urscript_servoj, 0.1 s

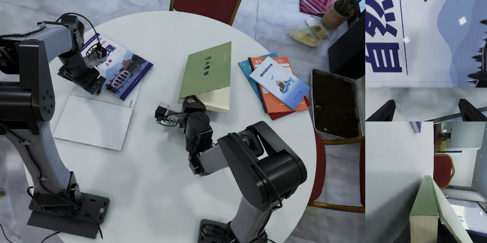R joints 37 113 31 68 22 -82, 387 -24 71, 95 22 -24, 24 1 97, 22. L joints 14 115 79 -50 4 32, 367 321 23, 7 -3 -100, -32 -95 1, 85. Camera -6 21 717, 42 -5 -90, 19 -97 15
servoj([0.6390, 1.9675, 0.5335, 1.1886, 0.3880, -1.4388]) # right
rq_move(194) # right
servoj([0.2494, 1.9989, 1.3763, -0.8785, 0.0616, 0.5660]) # left
rq_move(18) # left

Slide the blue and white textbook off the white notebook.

servoj([0.6400, 1.9930, 0.5370, 1.2206, 0.3826, -1.4341]) # right
rq_move(225) # right
servoj([0.2377, 2.0155, 1.4016, -0.8801, 0.0615, 0.5537]) # left
rq_move(16) # left
